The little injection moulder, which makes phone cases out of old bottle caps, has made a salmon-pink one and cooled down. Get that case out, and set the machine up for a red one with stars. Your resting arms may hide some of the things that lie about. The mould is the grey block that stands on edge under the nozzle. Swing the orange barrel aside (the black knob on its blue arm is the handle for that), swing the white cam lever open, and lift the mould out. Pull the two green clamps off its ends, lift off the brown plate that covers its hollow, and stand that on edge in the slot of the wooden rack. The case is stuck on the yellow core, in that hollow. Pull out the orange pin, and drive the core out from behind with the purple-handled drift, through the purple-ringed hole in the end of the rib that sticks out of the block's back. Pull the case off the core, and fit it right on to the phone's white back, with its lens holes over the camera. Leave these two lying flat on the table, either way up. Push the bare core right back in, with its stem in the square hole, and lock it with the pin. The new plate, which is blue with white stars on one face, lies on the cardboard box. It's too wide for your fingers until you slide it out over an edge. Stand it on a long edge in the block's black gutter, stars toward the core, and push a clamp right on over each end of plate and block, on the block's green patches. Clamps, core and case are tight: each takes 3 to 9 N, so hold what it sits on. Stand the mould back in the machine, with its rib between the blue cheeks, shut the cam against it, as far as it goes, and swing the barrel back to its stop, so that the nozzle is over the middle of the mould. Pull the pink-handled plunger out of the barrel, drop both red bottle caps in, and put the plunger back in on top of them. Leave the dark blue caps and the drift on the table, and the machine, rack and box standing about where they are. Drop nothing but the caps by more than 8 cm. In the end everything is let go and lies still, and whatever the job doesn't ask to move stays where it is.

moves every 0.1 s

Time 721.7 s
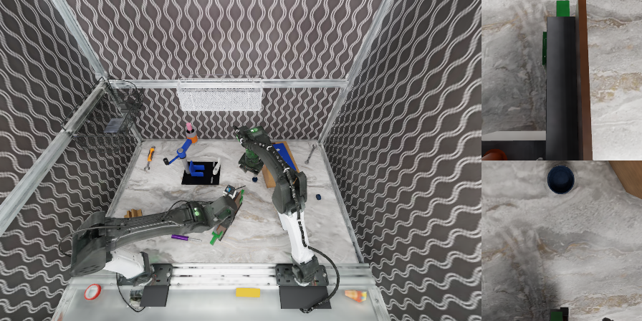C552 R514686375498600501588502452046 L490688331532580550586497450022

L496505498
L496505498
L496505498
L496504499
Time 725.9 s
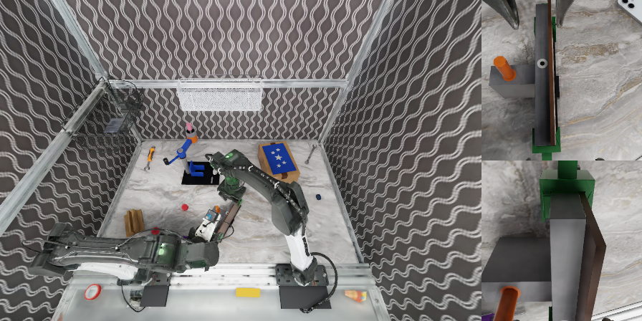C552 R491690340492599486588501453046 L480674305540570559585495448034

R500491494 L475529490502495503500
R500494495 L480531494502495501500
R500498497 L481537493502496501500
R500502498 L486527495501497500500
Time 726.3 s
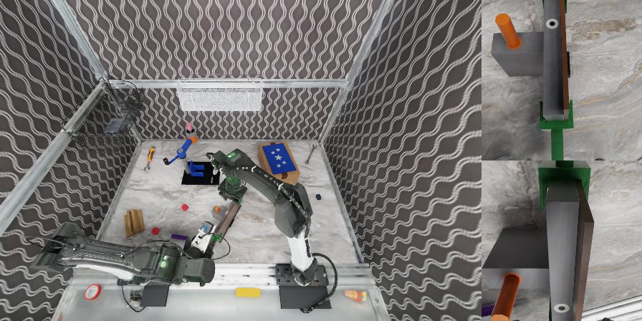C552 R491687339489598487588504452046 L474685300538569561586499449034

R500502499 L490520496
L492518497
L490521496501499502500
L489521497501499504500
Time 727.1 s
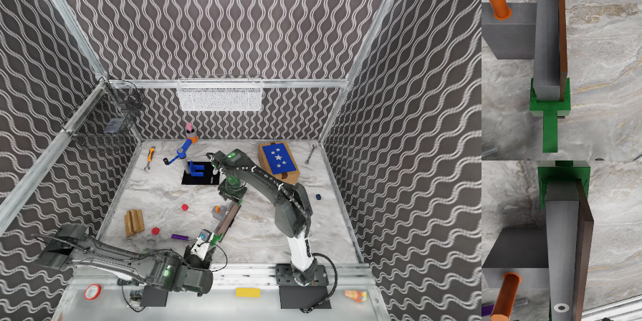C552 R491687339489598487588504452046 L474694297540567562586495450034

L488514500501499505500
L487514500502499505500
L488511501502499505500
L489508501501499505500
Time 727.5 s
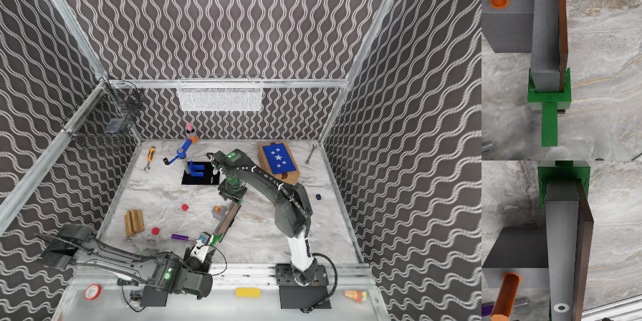C552 R491687339489598487588504452046 L473697296541567562586495450034

L489505503501499505500
L488505503501499506500
L488505503501499506500
L488505503501499507500
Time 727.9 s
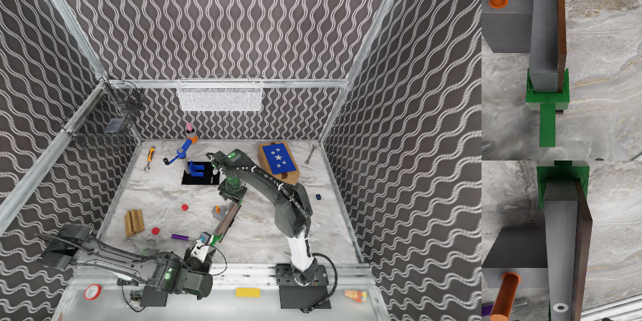C552 R491687339489598486588503452046 L473697296541567562586494450034

L488505503501499507500
L490504503501500506500
L493503502501500504500
L496502501
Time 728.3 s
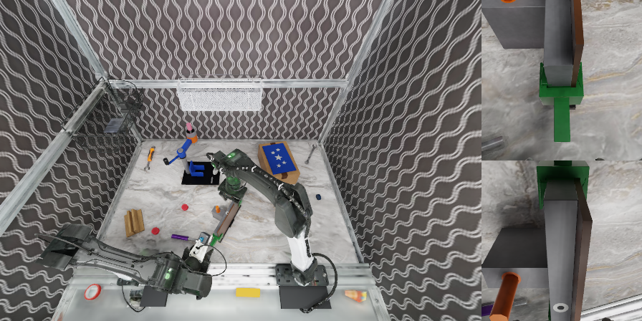C552 R491687339489598486588503452046 L471698297538568563587498450034

L498501501
hold
hold
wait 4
R502508504 L502503504
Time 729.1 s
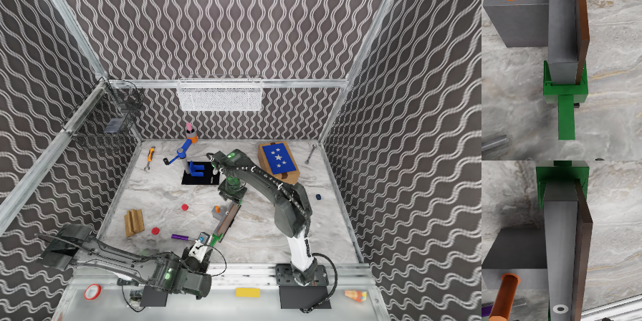C552 R491687339489598486588503452046 L470699297537568563587500450034

R504517507501499501500 L503507509501500500500
R502523504 L505509511
R498525503501499501500 L507509510501500500500
R495521504 L510511506
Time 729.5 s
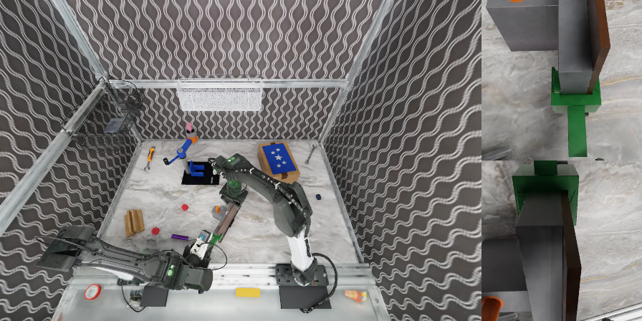C552 R493693338491598484588500452046 L470701300535567565587501451034

R495520505502499502500 L510513503498501499500
R496515504 L510513504498501498500
R496508504 L510512505497501498500
R496503504502499502500 L511510504498501497500
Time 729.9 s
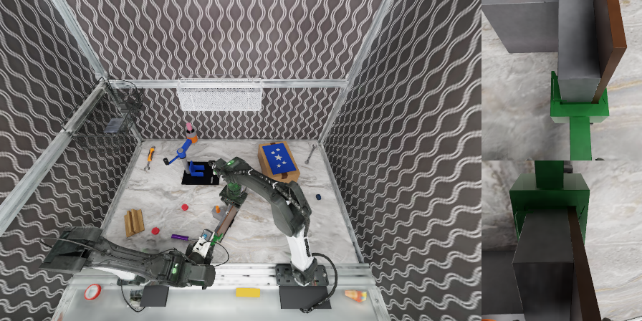C552 R493698338491598484588500452046 L471705303534567566588503452034

R497501503 L512508504498501496500
R498501503 L511509503498501496500
R498501502 L510510505498500497500
R499501502501499501465 L509508502497501498500
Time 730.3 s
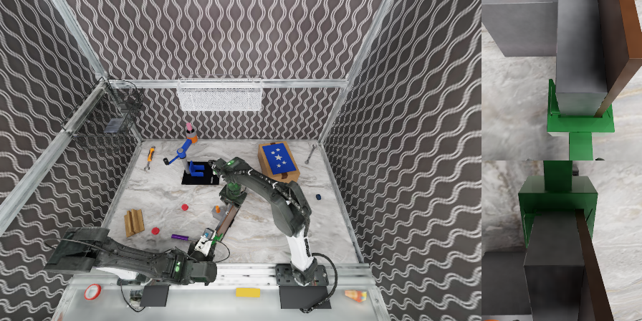C552 R492698339490598485588502452038 L472708305535566567588502453034

R499501501501499501465 L508505500497501498500
R500500500501500500481 L507502498497502498500
R500500500501500500491 L506503497497502498500
R500500500500500500490 L505503497497501499500
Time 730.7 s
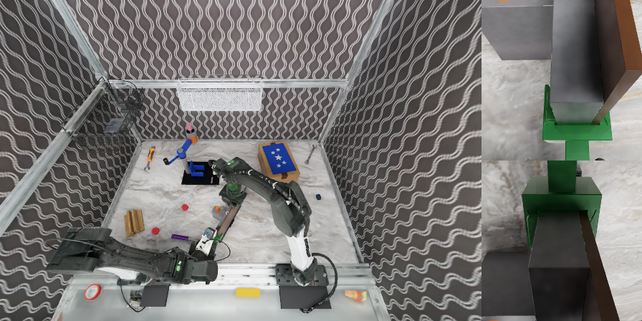C552 R492698339490598485588502453022 L473708305535565567588501452034

R501500500500500500490 L504503497497501499500
R502504500 L503503498497501499500
R503507500500500498490 L503501498
R503507499 L502500499
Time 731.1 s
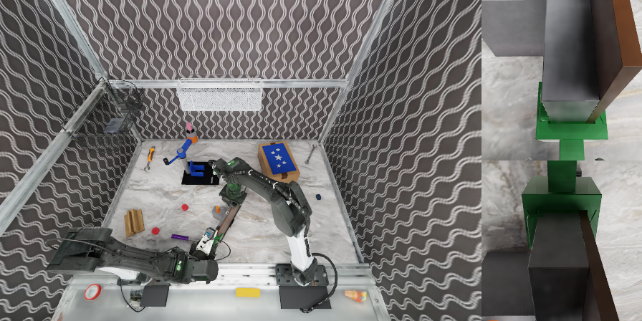C552 R492698339489598485588503453022 L474708305536566565588500452034

R503507499
R504507499 L501500500500500500472
R504507499 L500499500500500500472
R504507499 L500499500500500500487
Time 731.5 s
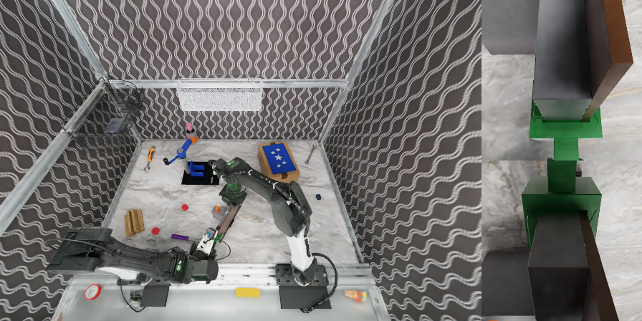C552 R492698339489598485588503452022 L474709304537567564587499451011

R504507499 L499499501500500500495
R504507499 L499499501500500500495
R504507499 L499499501500500500495
R504507499
R504507499
R505507503501500497490 L497503496499501502490
R507507508503500496490 L495506492498502503490
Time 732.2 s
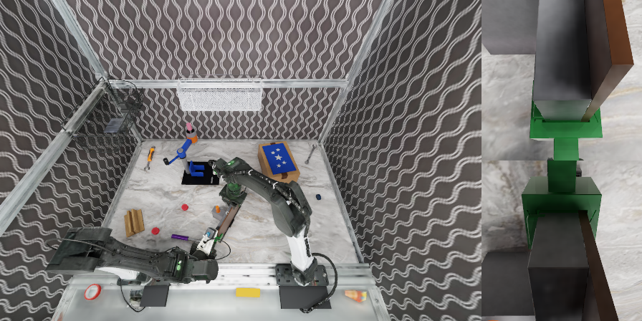C552 R492698339489598485588503452022 L474709304537567564587499451011

R508508511505500495490 L492508488497503505490
R509508515506501495490 L490511487496503506490
R510508518507501494490 L488513485495503507490
R511508520508501494490 L486515484495503508490
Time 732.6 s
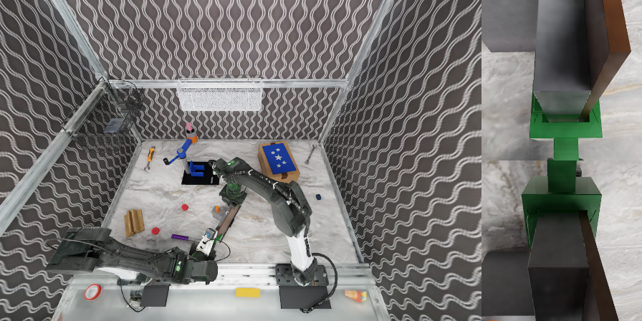C552 R492698339489598485588503452022 L474709303537567564587499451011

R509508517507501495490 L485513481495503507490
R507507513506500495490 L485511480496502506490
R506507509504500496490 L485509479497501504490
R505507506503500496490 L486507481497499503490
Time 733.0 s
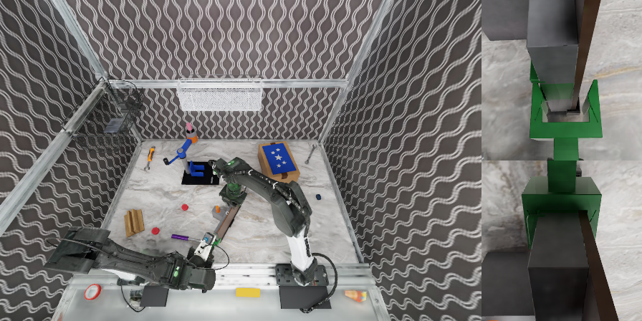C552 R492698339489598485588503452022 L472709299537568563586500449011

R504506504502500497490 L487505483498498502490
R503504503502500497490 L489502487499498500490
R502503501501499498490 L493498490501497498490
R501502500 L495495492502497497490
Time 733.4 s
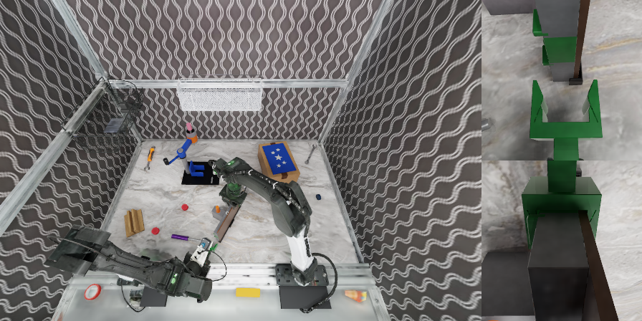C552 R492698339489598485588503452022 L469711295536570561586501449011

R501501499500499499490 L496493493503497496490
R501500498 L497491494504497496490
L499491497505497496490
L501491500504497497490
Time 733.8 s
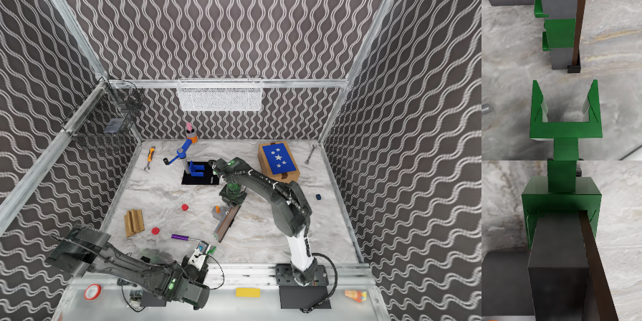C552 R492698339489598485588503452022 L468710292537570561586499449012

L501492502504497497490
L502493502504498498490
L502494502504498498490
L502494501504499499490
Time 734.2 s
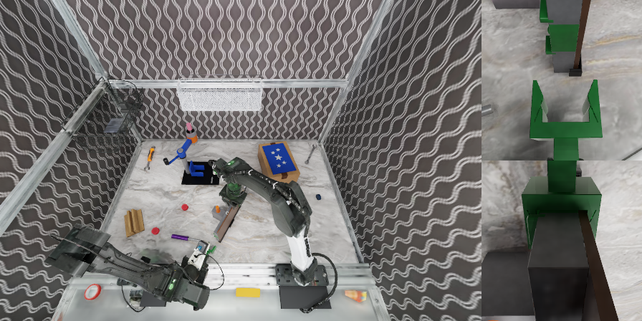C552 R492698339489598485588503452022 L468709292537568563587498451012

L502495501503499499490
L500497501
hold
hold
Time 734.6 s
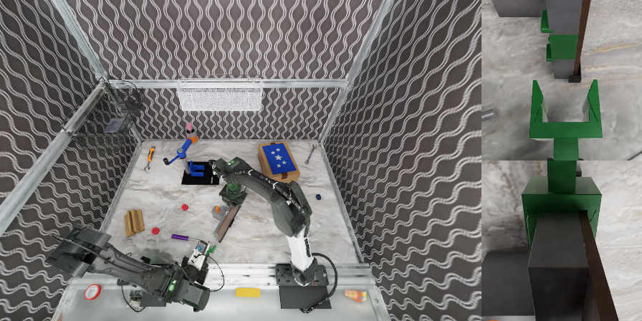C552 R492698339489598485588503452022 L468708293537567565588498452012

hold
hold
hold
R500500500500500500523 L514496494500503501490
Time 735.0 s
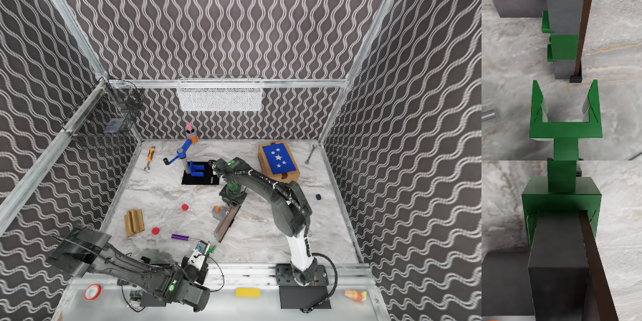C552 R492698339489598485588503452022 L468708293537567565588499452012

R500500500500500500523 L527492489500505501490
R500499500500500500516 L539487485500506501490
R499497501 L530490488500506501490
R501484503 L530490488499506501490
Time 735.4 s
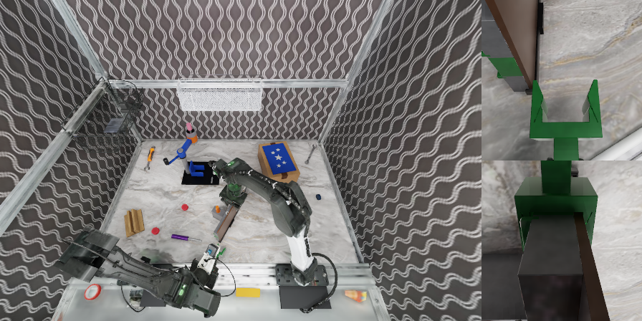C552 R492699339490598485588502453043 L479704289540566564586498449012

R503472505 L530491489499506502490
R504460508 L539488486499507502490
R505468506 L528492489498506502490
R512487514497500500500 L523490493498508503490
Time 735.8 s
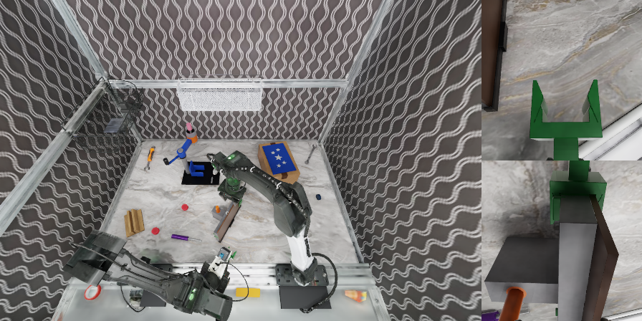C552 R491690341487598488589506454043 L489700286543565563584498445012

R520505523494500500500 L520487495498510503490
R518509525494501500500 L519488495497510503490
R516514528494500502491 L513486499497510502490
R513515527495499503491 L505485504496511502490
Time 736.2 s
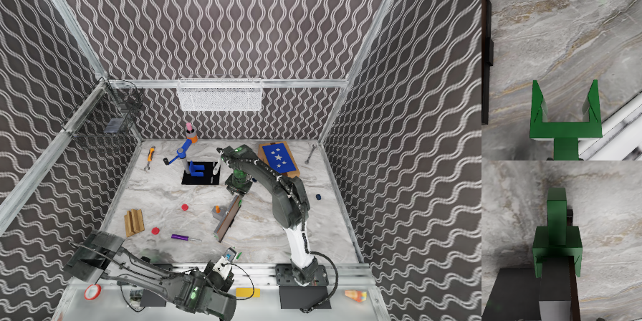C552 R498694350489598484588502452037 L493696285545566560579502438011

R513516531495499504494 L502481506496512501490
R511513526496500504500 L501483505496511500490
R507507516496500503500 L492484509496513501490
R501501504497499503500 L483485514497515503490
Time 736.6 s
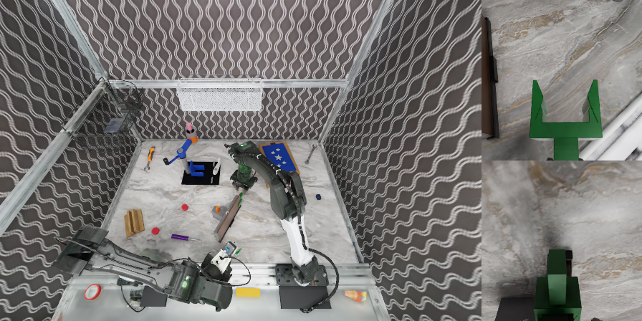C552 R503699358488598482588502452034 L491690288549567555574502432011

R497497501498500503500 L478481518496517502490
R497497499498500502500 L477477518497518501490
R497497499498500502500 L476480516497520502490
R497497499498500502500 L475483515497521503490
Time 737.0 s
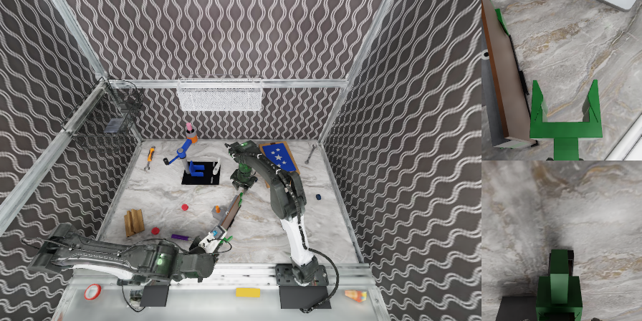C552 R502698358487597482588503453034 L482681298555567549567500426011

R497498499498501502500 L484492507497518503490
R499500498 L484495505497519503490
R500502499 L481497507497521503490
L478495510497520501490
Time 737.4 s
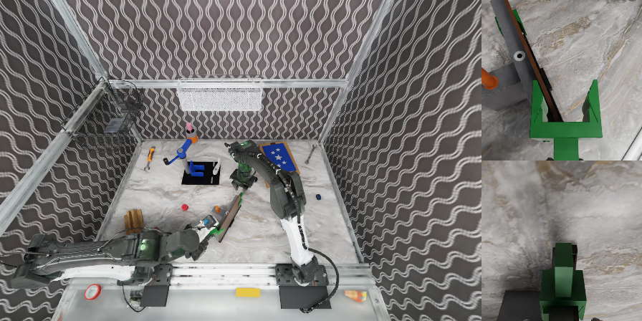C552 R501698357486597480588503453034 L475679303556571544560502420011

L476494510498521498490
L477499506498525498490
L482503503498524498490
L484505501498524497490
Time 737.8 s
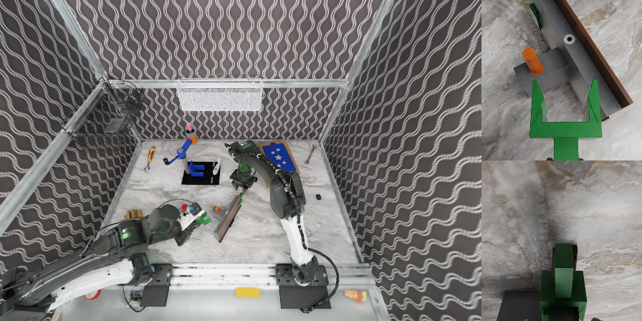C552 R501698357486597480588503453034 L462678314557573538554501416011

L486507500499525496490
L486507501499524494490
L486510502501523493490
L489512501502524492490
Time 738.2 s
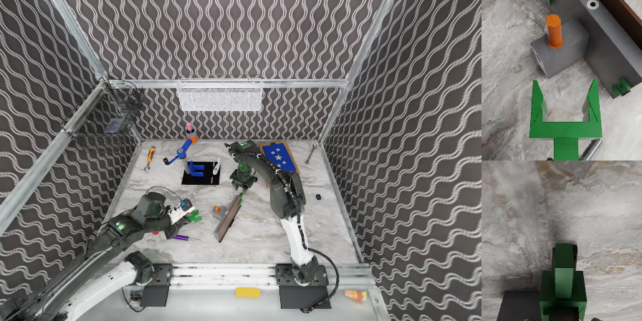C552 R501698357486597480588503453034 L451683319558576531548499412012

L488515502503523491490
L488517504504522491490
L488516506506521490490
L488516508507520489490
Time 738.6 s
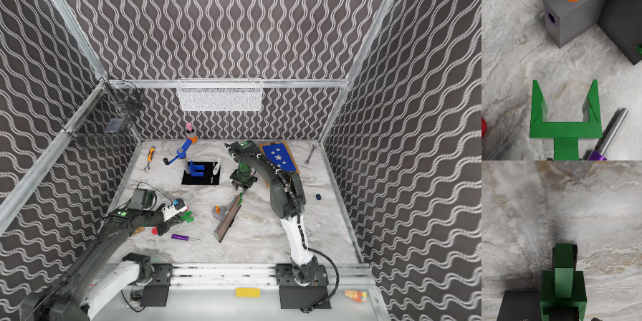C552 R501698357486597480588503453034 L441693322559578521540495409012

L496507505508517489490
L496507506509516489490
L493508509510515489490
L485515513507513490490
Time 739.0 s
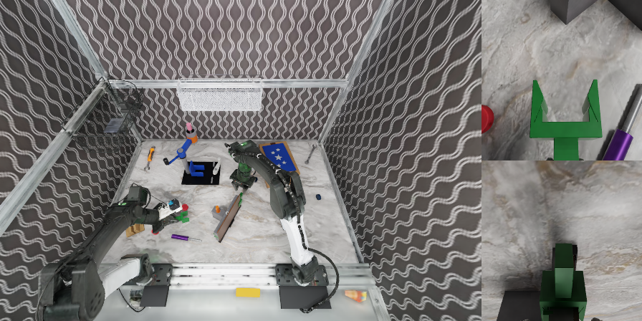C552 R501698357486597480588503453034 L436699325561577516533494406012

L490509511508511490490
L490505515511512491490
L488503522514511490490
L484507524512509490490
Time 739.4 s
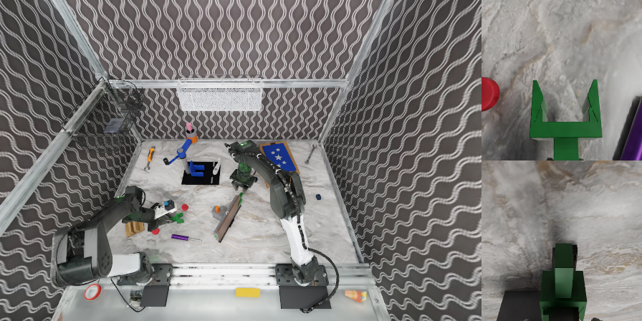C552 R501698357486597480588503453034 L427708328562578509525491404012

L488505520512508490490
L493503517512507491490
L497502515511505491490
L499503514509503491490
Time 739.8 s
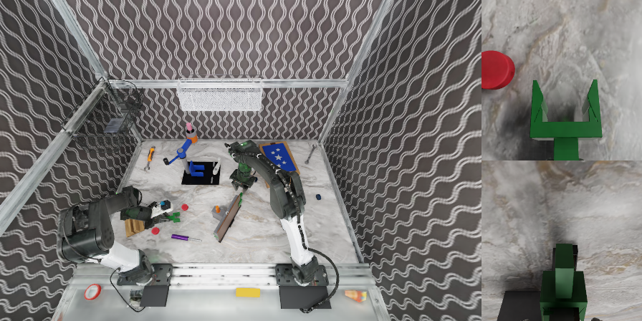C552 R501698357486597480588503453034 L422713331563577508520493402012

L500502512508502491490
L501498512508501491490
L504497510508500491490
L506497508507500491490
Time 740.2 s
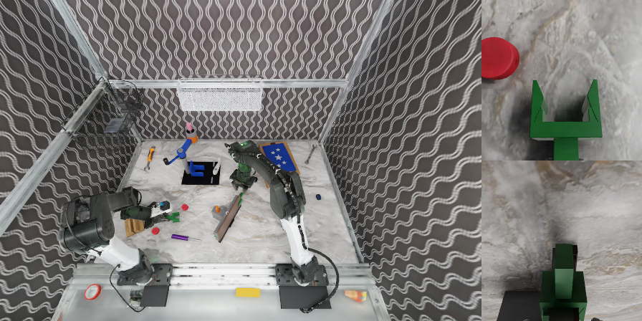C552 R501698357486597480588503453034 L420717333564577507517495402012

L507498506506499491490
L507501505505499491490
L506503504504499492490
L505503503504499493490
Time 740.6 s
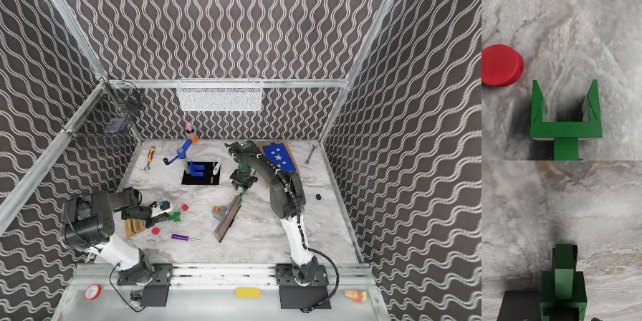C552 R501698357486597480588503453034 L421717334567574508517496402012

L504502502503499495490
L503502501503499496490
L503502500503499496490
L503502500503499496490
L503502500503499496490
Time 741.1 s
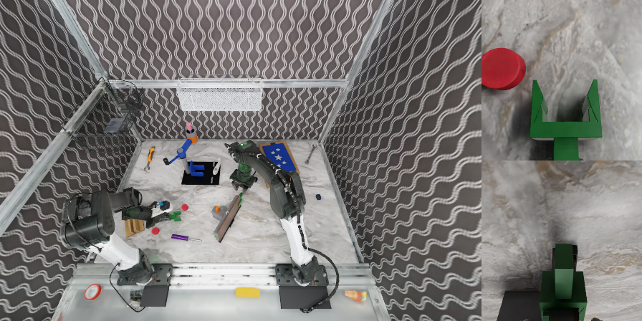C552 R501698357486597480588503453034 L421717334568573509517497401012

L502501500502499497490
L502501500501499497490
L502501499501499497490
hold
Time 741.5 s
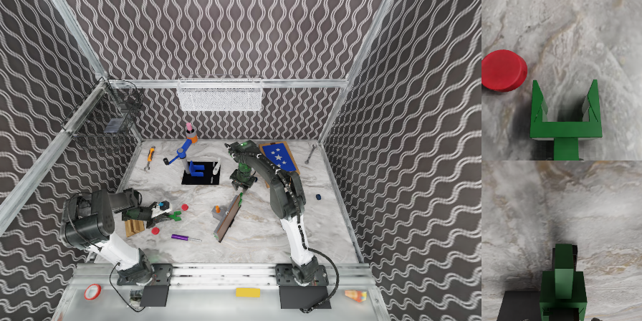C552 R501698357486597480588503453034 L422717334569571511518498402012

hold
hold
hold
hold
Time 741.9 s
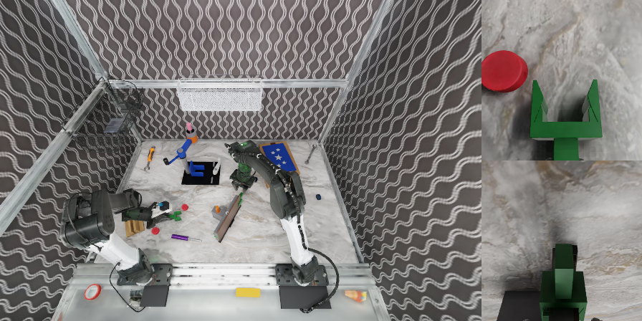C552 R501698357486597480588503453034 L422718334570571511518498402012

L500500499500500500523
L500500499499500500523
L501499499500500500518
L501496501
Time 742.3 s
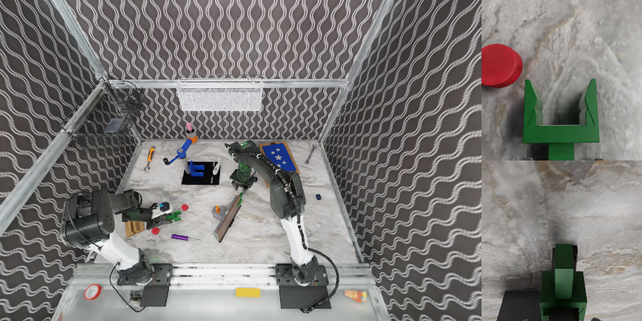C552 R501698357486597480588503453034 L421719334569572510518497402033

L502495502
L502495502
L501481503500499499500
L501466504
L500453505500498499500
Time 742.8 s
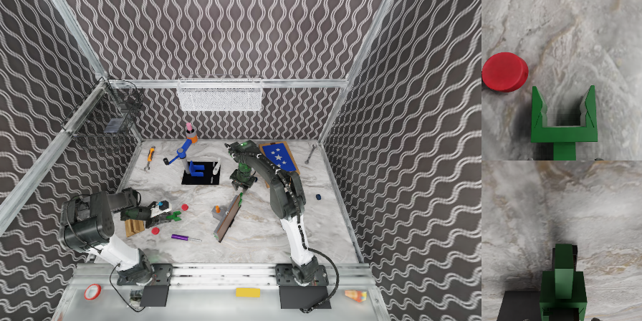C552 R501698357486597480588503453034 L421714335568572512518499402033

L501461503499498498500
L513466495496495498500
L525469490494493499500
L525472492495493500500
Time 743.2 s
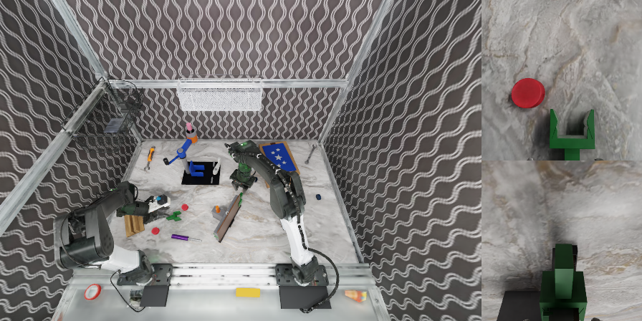C552 R501698357486597480588503453034 L424703335567573515520502402033

L529472493494490500500
L529476495492486500500
L532475496492484501500
L534475500494482502500
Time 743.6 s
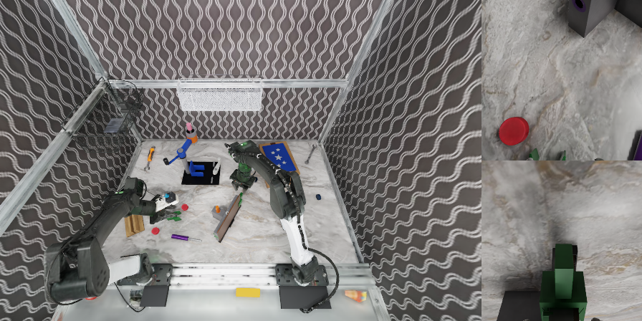C552 R501698357486597480588503453034 L435694332565574517526499404033

L533478503494479503500
L530482506494478503500
L530485508495476503500
L532487511496474504500
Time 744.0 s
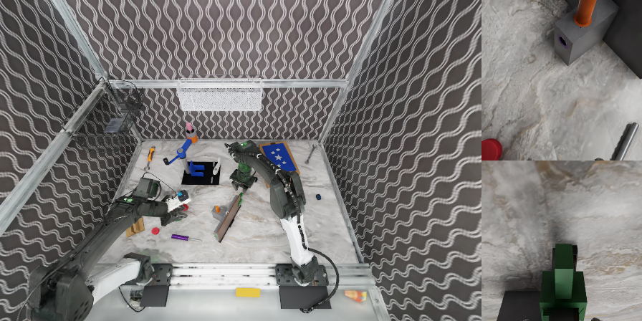C552 R501698357486597480588503453034 L447689328559579518538493408033

L531487514498475503500
L532485517500473503500
L535481521502471503500
L534480522503474502500
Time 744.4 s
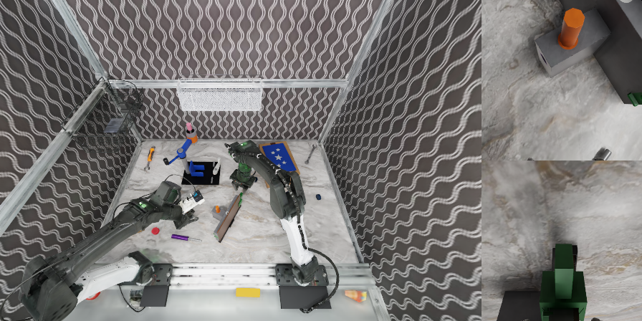C552 R501698357486597480588503453034 L458689325549585520552490415033

L537480522504473502500
L538481522505472502500
L537480521505474501500
L539480519505474500500
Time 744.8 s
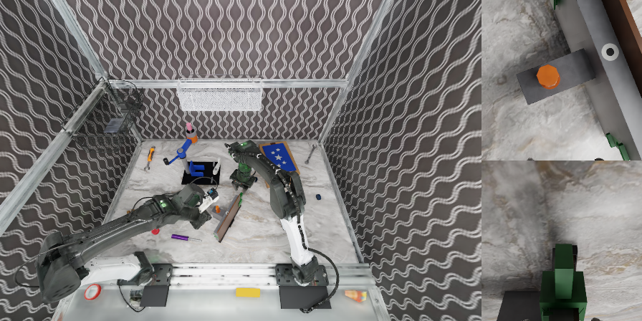C552 R501698357486597480588503453034 L470688325539589526566493425033

L536481519505474500500
L536483516505475501500
L525486513505481499500
L519487513505483499500
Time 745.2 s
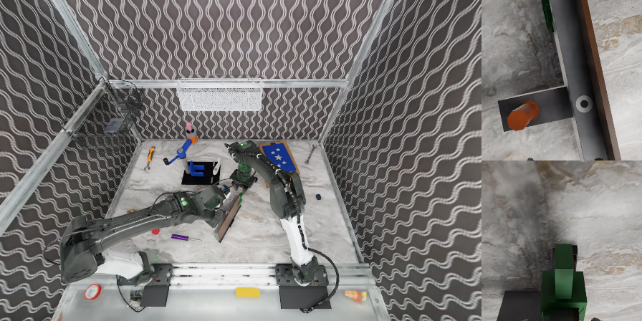C552 R501698357486597480588503453034 L480686326530590531577496437033

L516487512504485499500
L521486511504487499500
L521487509504490498500
L517489508505491498500
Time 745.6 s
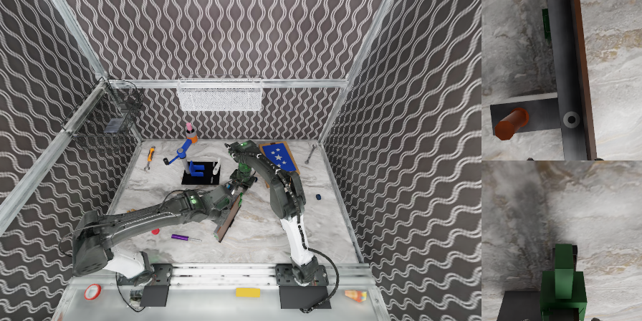C552 R501698357486597480588503453034 L485685327526591533583497444033

L514489509505491498500
L514489508505492498500
L515489509505493498500
L515489508505493498500
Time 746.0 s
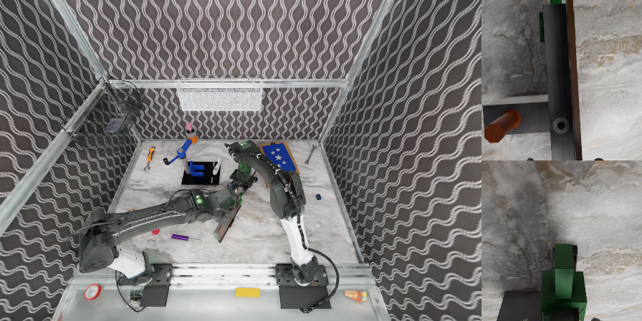C552 R501698357486597480588503453034 L487685327524591533585497447033

L514490508505494498500
L511490508505495498500
L508491509505496498500
L507491509506496498500
